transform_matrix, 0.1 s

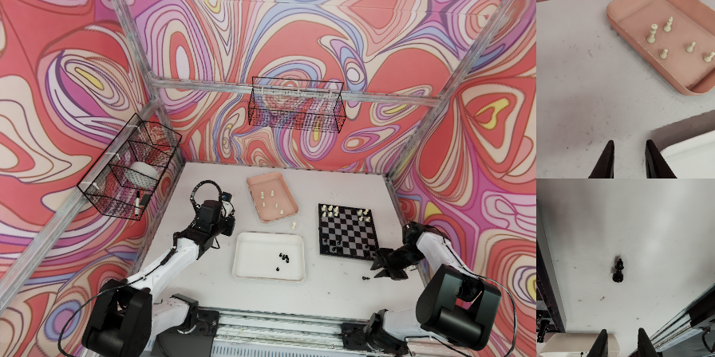R 188 -332 82, -10 35 -93, -98 -18 3, 22. L 336 218 134, 73 -19 -66, -25 -97 0, 23. Camera -93 53 882, 65 3 -76, 7 -100 3
right matrix: 0.160 -0.983 -0.096 0.188 -0.919 -0.183 0.348 -0.332 -0.359 0.033 -0.933 0.082; gripper: 0.022
left matrix: 0.639 -0.249 0.727 0.336 -0.162 -0.968 -0.190 0.218 0.752 0.004 -0.659 0.134; gripper: 0.023

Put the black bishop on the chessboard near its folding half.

right matrix: 0.052 -0.998 -0.035 0.191 -0.923 -0.061 0.380 -0.329 -0.381 0.013 -0.924 0.077
left matrix: 0.639 -0.249 0.728 0.336 -0.161 -0.968 -0.190 0.218 0.752 0.004 -0.659 0.134
